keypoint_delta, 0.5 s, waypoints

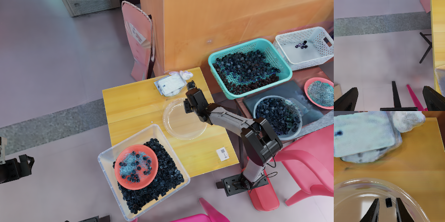R 119 932 448, -19 75 63, 96 1 27, 25. L -515 694 92, -12 89 43, 97 0 25, 92. Camera 966, 0 92 39, 100 0 0

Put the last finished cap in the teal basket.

R503517492502508491510505494 L500500500500499500500499500
